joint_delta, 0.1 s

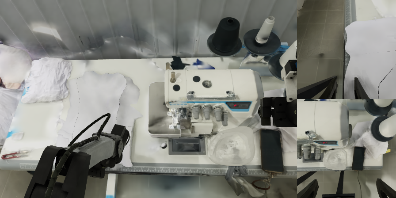R joints -13 76 98 -85 -5 -12, 269 -277 316, 46 -2 -89, 0 -100 2, 93. L joints -12 95 36 -46 -44 -108, 192 307 26, -3 71 -70, 100 1 -4, 29. Camera -7 -1 866, 50 9 -86, 4 -100 -8

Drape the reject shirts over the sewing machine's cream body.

L496502497522500502499
